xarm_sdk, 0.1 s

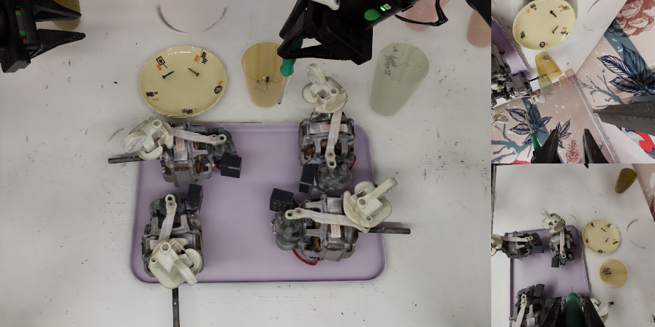R 361 -53 296, 11 63 -77, 99 -14 3, 19. L 445 223 228, 43 -74 -52, 88 20 44, 22. Camera -2 1 728, 44 -1 -90, -1 -100 0
right.set_servo_cartesian([360.9, -52.6, 296.1, 177.8, -39.5, 83.3])
right.set_gripper_position(178)
left.set_servo_cartesian([445.3, 222.7, 228.3, 139.6, 47.4, 70.9])
left.set_gripper_position(203)

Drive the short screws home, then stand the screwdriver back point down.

right.set_servo_cartesian([357.2, -53.1, 288.0, 180.7, -37.2, 81.0])
right.set_gripper_position(0)
left.set_servo_cartesian([454.0, 240.2, 224.4, 139.3, 44.7, 74.1])
left.set_gripper_position(205)
